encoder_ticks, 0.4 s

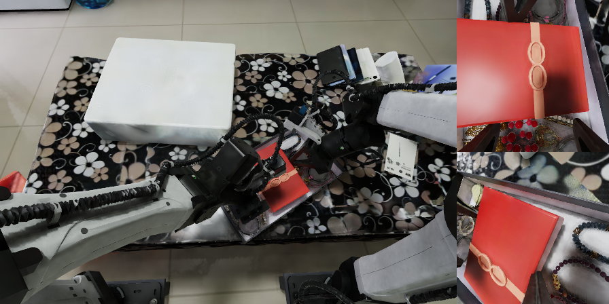R joints -11 102 58 -51 -37 -61, 286 -180 50, 3 61 -79, 75 -54 -38, 0. L joints -50 93 41 -2 12 11, 214 -78 42, 21 -57 -80, -91 -41 6, 77. Camera 52 0 566, 46 -3 -89, -4 -100 2
1927,3213,2704,1467,1625,1358,0,1479,3111,2520,2023,2186,2175,77

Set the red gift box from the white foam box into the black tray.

1928,3262,2693,1462,1600,1327,0,1473,3130,2516,2128,2219,2207,76
